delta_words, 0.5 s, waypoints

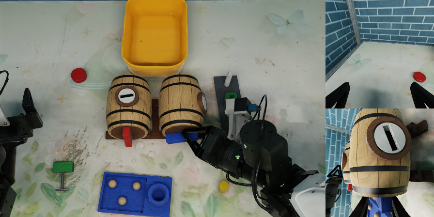R 58 654 275, -69 44 57, 54 84 1, 33. L -330 608 343, -21 17 96, 98 2 21, 92. Camera 730, 0 89 46, 100 0 0

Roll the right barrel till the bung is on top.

R right 1 down 1 near 1 tipaway 0 close 18
